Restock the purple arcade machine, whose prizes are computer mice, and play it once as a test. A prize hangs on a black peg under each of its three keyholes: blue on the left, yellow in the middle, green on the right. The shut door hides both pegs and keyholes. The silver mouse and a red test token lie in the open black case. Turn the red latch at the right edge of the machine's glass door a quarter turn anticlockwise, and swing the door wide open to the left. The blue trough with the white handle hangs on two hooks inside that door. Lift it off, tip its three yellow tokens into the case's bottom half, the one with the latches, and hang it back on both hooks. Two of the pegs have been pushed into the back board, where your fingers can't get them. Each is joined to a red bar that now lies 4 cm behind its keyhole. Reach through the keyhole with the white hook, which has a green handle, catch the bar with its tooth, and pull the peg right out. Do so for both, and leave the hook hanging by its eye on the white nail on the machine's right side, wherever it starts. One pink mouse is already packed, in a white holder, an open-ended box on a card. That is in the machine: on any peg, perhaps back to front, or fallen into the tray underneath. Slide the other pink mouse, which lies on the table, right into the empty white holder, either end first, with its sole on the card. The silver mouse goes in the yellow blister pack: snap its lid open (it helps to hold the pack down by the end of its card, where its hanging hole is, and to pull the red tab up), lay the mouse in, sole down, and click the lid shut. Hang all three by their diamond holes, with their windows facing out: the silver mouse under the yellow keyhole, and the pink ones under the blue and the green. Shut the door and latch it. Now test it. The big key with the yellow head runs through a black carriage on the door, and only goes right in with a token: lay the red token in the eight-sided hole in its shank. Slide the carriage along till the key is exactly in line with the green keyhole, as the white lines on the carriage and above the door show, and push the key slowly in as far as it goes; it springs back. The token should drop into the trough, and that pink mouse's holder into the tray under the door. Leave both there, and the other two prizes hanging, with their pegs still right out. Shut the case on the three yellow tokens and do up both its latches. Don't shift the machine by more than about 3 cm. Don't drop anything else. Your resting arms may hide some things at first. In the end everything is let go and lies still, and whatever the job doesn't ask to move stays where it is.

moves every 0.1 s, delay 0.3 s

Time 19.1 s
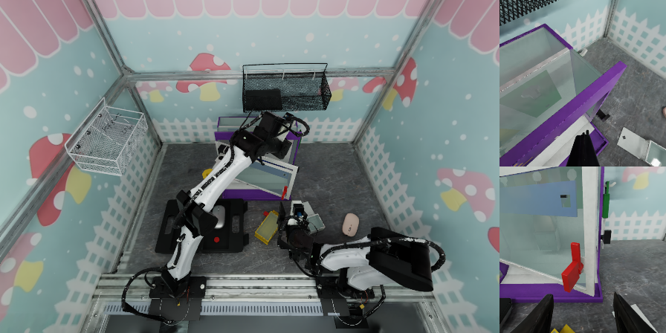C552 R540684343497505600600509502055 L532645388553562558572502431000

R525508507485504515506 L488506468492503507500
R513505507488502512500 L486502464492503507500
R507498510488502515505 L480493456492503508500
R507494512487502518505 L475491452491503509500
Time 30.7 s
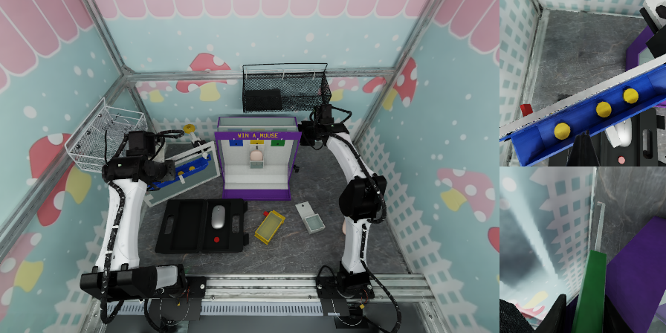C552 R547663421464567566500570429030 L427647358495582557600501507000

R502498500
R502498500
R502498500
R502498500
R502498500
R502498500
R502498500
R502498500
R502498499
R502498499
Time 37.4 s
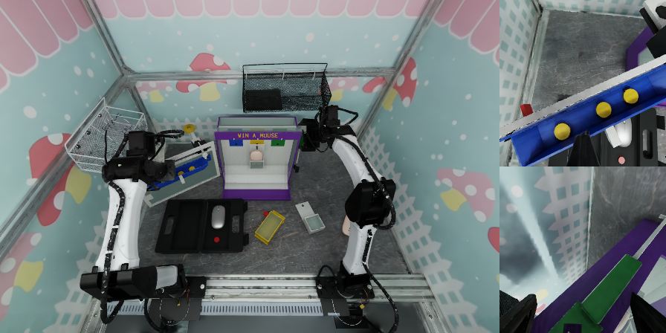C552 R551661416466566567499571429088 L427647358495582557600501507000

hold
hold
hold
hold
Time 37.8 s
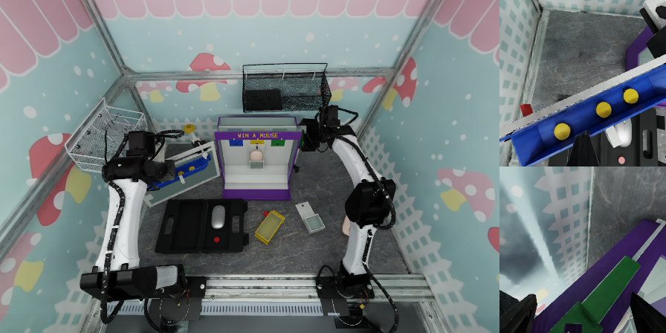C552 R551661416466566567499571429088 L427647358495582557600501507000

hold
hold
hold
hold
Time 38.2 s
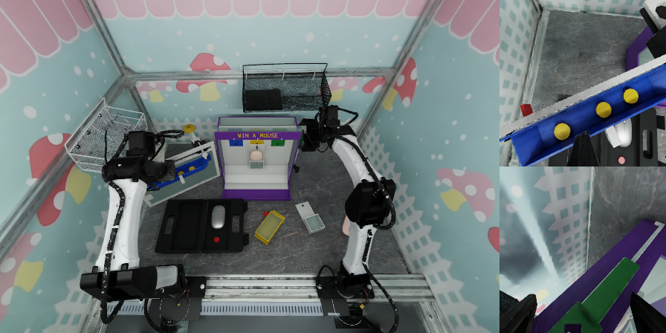C552 R551661416466566567499571429088 L427647358495582557600501507000

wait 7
R502501500
R504501500499500500500
R506501500
R509500501
R506499500
R503499500
R500501502499499501478
R499503505499499501478
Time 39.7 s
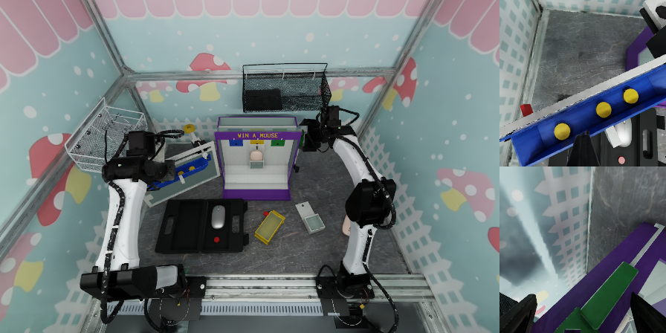C552 R553662417467567567499571429088 L427647358495582557600501507000

R499503507499499501488
R500500508
R500494506500500501500
R501488506502500501478
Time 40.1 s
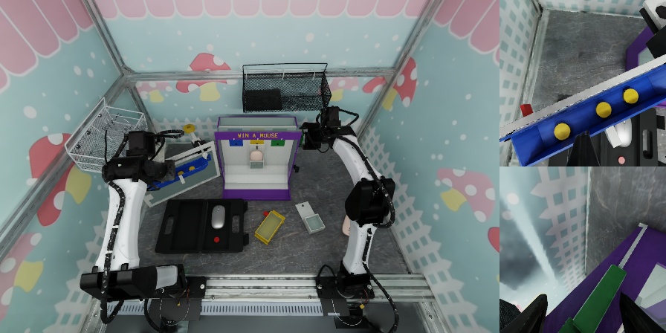C552 R553665418466568565499569428067 L427647358495582557600501507000

R501485508503500501478
R501486506503500501473
R500493503501499500484
R500495501500499500492
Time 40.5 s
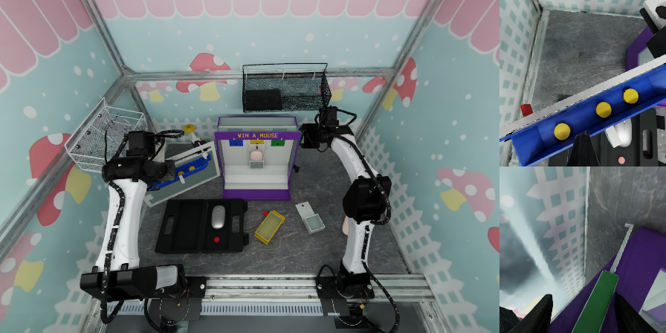C552 R553664420466567566499570429045 L427647358495582557600501507000

R500496499
R500496499
R500496499
R500496499
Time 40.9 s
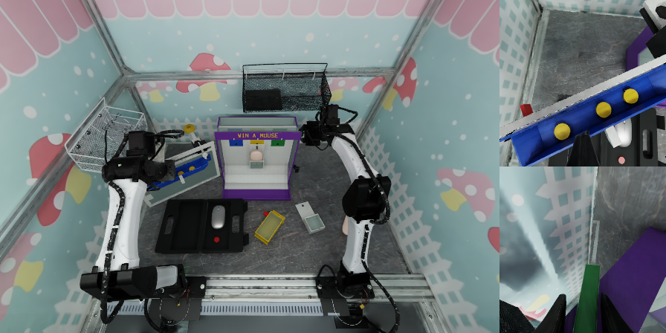C552 R553663421466566567499571429030 L427647358495582557600501507000

R500496500
R500496500
R500496501
R500496501
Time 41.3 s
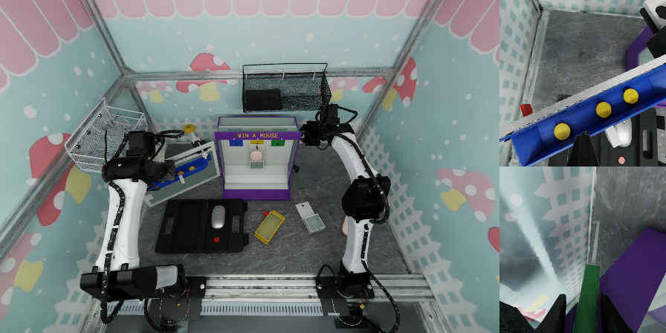C552 R553663421466567566500570428030 L427647358495582557600501507000

R500496501
R500497501
R500497501
R500497501
R500497501
R500497501
R500497501
R500497501
R500498501
R500498501
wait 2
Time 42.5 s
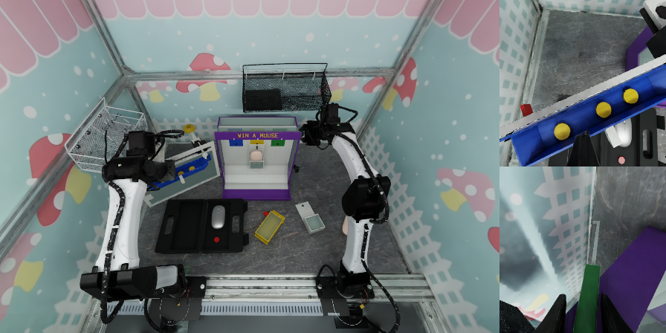C552 R553663421466567566500570428030 L427647358495582557600501507000

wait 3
R498498497
R497495495
R496493492
R496491490
R497488487
R499486485
R499484482
R499484480
R498485480
R497486481
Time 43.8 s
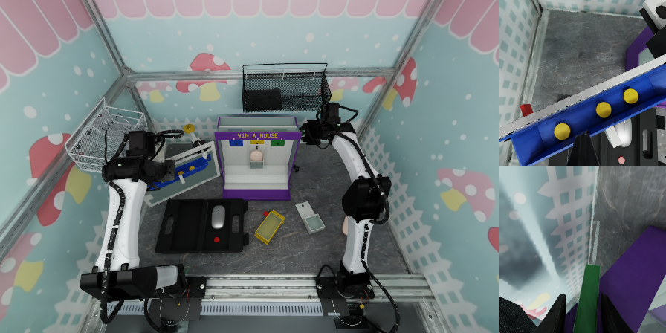C552 R553661420465566567499571430030 L427647358495582557600501507000

R497487484
R497487486
R496487487
R496488487
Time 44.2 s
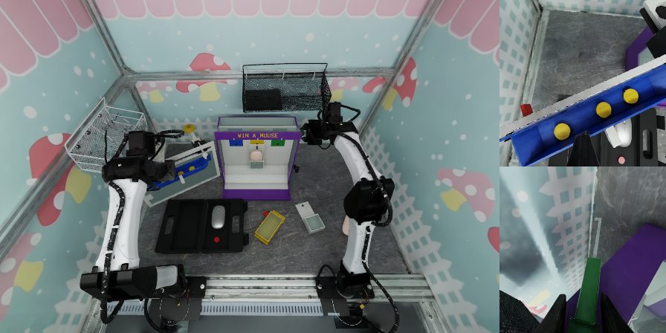C552 R554659418466567566500570429030 L427647358495582557600501507000

R497487487501501501483
R496488487501501501483
R497488488500501501485
R496489488499500501485
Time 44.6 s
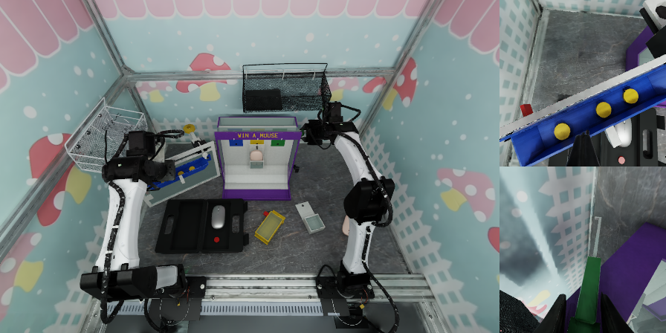C552 R554659418466567566499570429029 L427647358495582557600501507000

R496489488499499501485
R496488488
R496488488
R496489488
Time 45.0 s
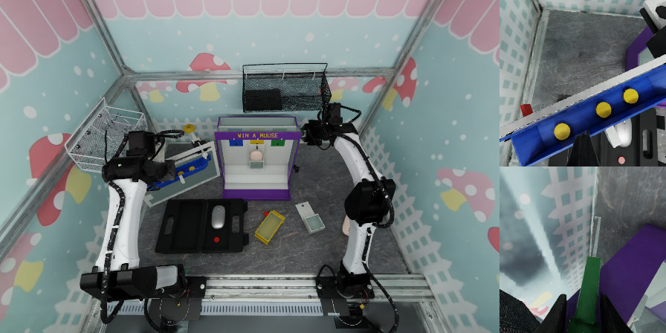C552 R554659418468566568498571430029 L427647358495582557600501507000

R496489488
R496489488
R496489488
R496489488
R496489488
R496490491
R496493493
R496495495
R496497497500497501490
R496500499500497501490
R496503501499497501490
R496502501499497501490
R496502501499497501490
R496503500499497501514
R496503499499497501511
R496504500499497501509
R498504501
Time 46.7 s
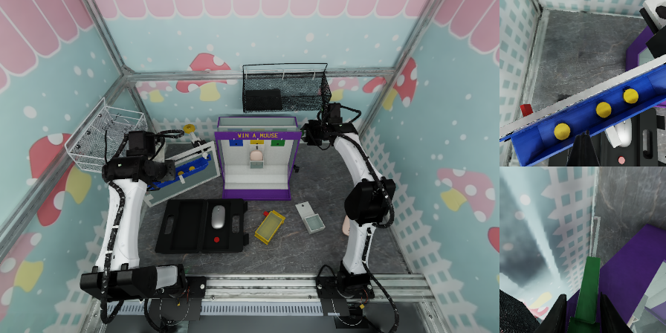C552 R554659418468566568498571429030 L427647358495582557600501507000

R499504504
R499505504
R499503502
R499501499
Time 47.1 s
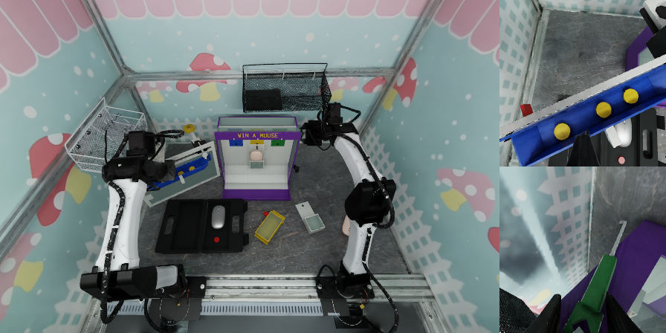C552 R553659417466567566498570429040 L427647358495582557600501507000

R498498497
R498496495
R498497495
R498500497
R498504499
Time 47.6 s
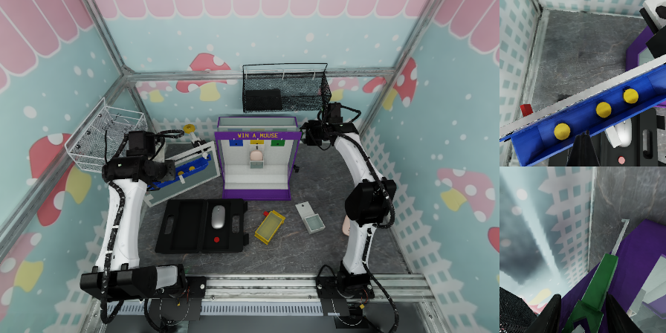C552 R553658416465566566498570429040 L427647358495582557600501507000

R498505500
R498505500
R498505500
R499505501
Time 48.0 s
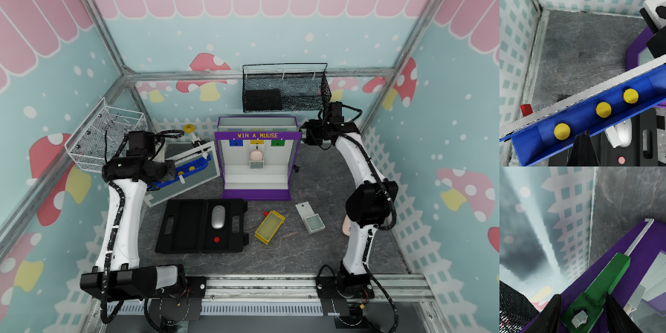C552 R553657415465566567498571429040 L427647358495582557600501507000

R500505501
R500505501
R500505501
R500504501
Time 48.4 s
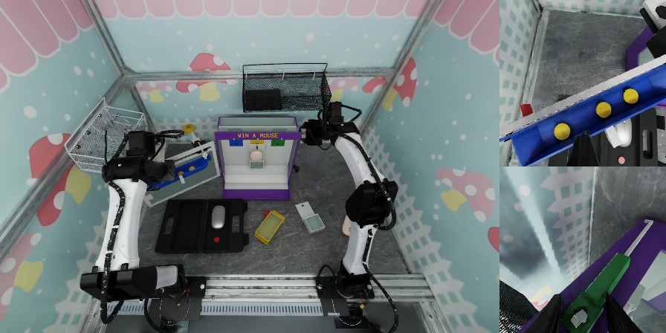C552 R552657415465566567499571429040 L427647358495582557600501507000

R500503501
R500502501
R500502501
R500502501
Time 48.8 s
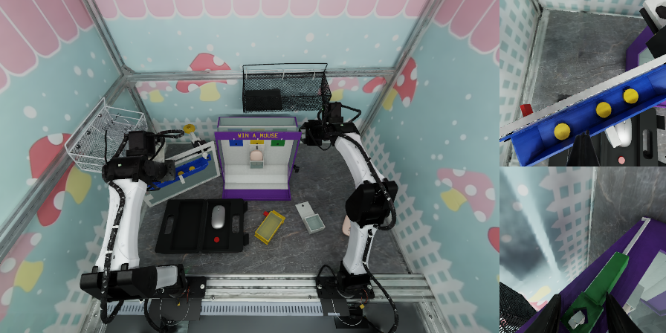C552 R552657415465566566499570429040 L427647358495582557600501507000

R500502501
R500502501
R500502501
R500502501
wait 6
R500501500500501500515
R501501498500501500515
R500501498500501500509
R500499497
R499494497
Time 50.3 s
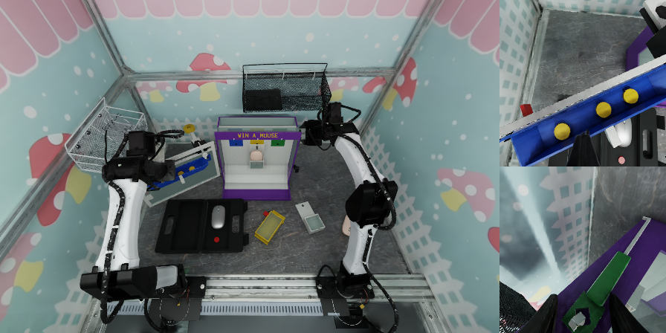C552 R552658415465566566499571429054 L427647358495582557600501507000

R498492496
R497491494
R496490494
R498491494
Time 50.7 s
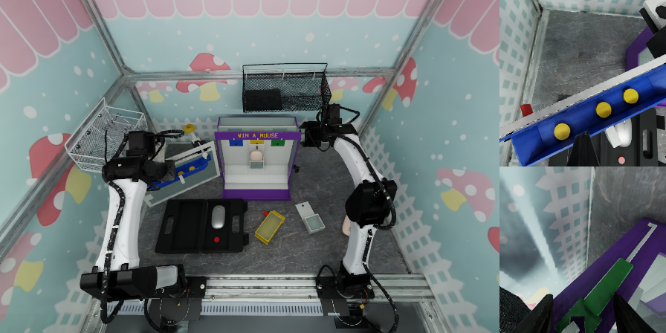C552 R551659415465566566500570429055 L427647358495582557600501507000

R500490495
R502490495
R503490495
R503489496500502500496
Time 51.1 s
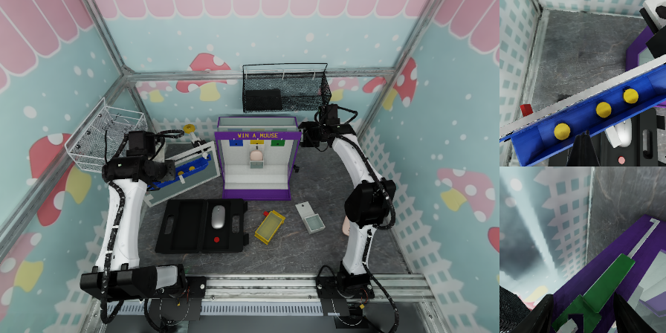C552 R550659415464567566501570429055 L427647358495582557600501507000

R503489497
R502486499500502500492
R502483503501501500495
R501486503
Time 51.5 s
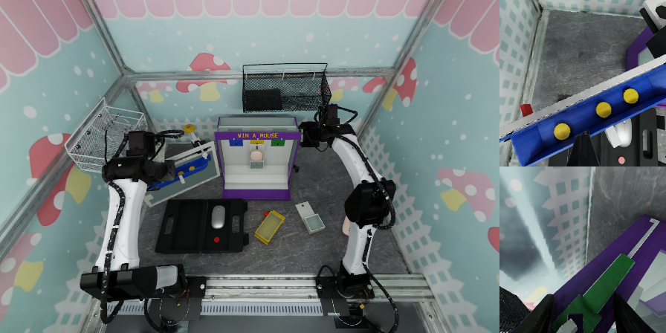C552 R550659415465567565500570428052 L427647358495582557600501507000

R501496504
R501504506
R501506508
R500506509499501500492
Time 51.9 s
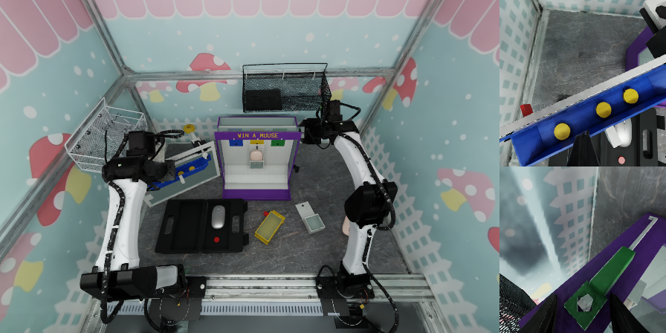C552 R550654414465566567500571430047 L427647358495582557600501507000

R501507510500501500492
R501506512500501500492
R501504512
R501505513501501501494
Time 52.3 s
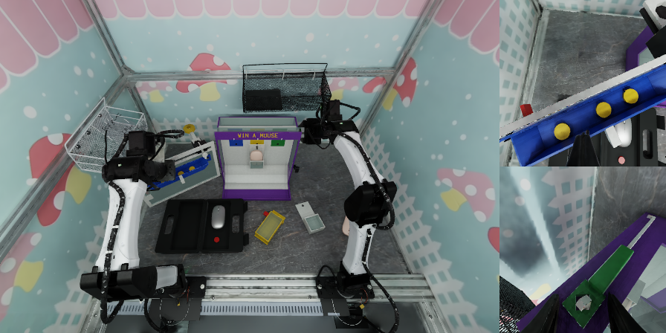C552 R550655414465567566500570429040 L427647358495582557600501507000

R501506514501501501494
R501506514502501501504
R501506514
R501506514
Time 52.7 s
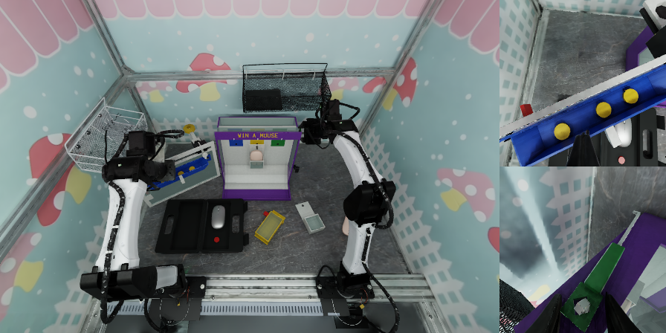C552 R550655414465567565500570428039 L427647358495582557600501507000

R501506514
R500506514
R501506514
R500506514
R500506514
R500506514
R500506514
R500505514502500500508
R500505513
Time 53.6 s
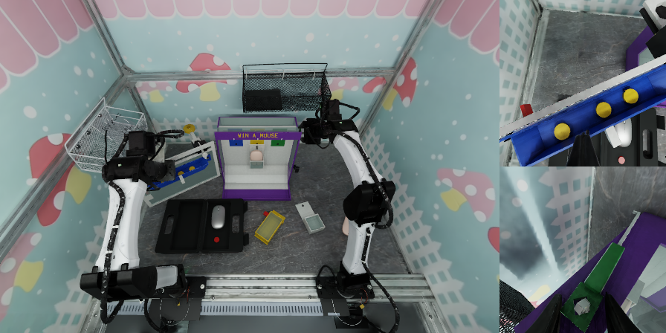C552 R550655414465568565500569428038 L427647358495582557600501507000

R500504513502501500514
R500503514
R501502512
R503497505501501500492
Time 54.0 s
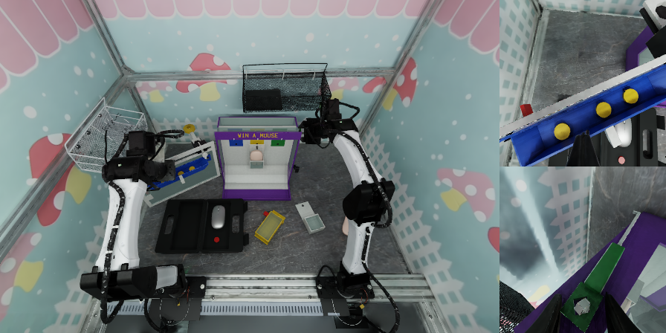C552 R550655415465568565500569428043 L427647358495582557600501507000

R503492502501501500495
R503492502
R503494502
R503496501
